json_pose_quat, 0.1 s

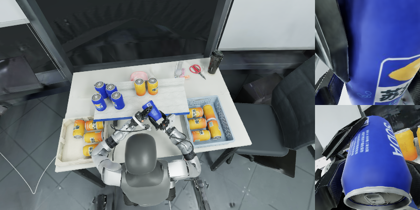R 299 -57 255, 75 62 23, 66 -66 -36, 66. L 330 -48 275, 47 -80 38, 55 -7 -83, 66. Camera -177 -47 1070, 55 -3 -84, -9 -100 -2
{"right": {"position": [0.299, -0.057, 0.255], "rotation": [0.403, -0.611, -0.097, -0.674], "gripper": 0.066}, "left": {"position": [0.330, -0.048, 0.275], "rotation": [0.394, -0.021, 0.557, -0.731], "gripper": 0.066}}

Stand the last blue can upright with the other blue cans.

{"right": {"gripper": 0.081}, "left": {"position": [0.333, -0.043, 0.274], "rotation": [0.393, -0.030, 0.553, -0.734], "gripper": 0.040}}
